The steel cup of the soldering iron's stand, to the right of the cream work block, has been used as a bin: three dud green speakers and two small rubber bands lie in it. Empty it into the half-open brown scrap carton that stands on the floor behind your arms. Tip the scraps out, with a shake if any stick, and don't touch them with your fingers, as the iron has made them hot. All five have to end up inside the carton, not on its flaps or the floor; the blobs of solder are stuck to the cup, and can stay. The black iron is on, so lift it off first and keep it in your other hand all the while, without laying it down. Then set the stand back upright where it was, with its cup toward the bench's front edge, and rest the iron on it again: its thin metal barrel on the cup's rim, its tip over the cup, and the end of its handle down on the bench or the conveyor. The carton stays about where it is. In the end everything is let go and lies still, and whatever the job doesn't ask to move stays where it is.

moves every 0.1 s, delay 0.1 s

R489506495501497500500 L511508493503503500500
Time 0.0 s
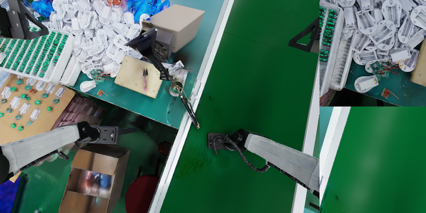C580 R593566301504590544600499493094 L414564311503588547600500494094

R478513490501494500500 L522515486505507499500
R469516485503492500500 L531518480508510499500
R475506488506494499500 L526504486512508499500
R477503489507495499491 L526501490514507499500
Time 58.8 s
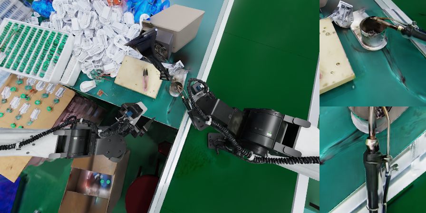C580 R533616268480591537587499550061 L486613265565548559566501425078

hold
hold
hold
hold
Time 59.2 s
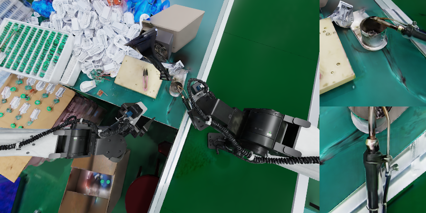C580 R533616268480591537587499550061 L486613265565548559566501425078

done
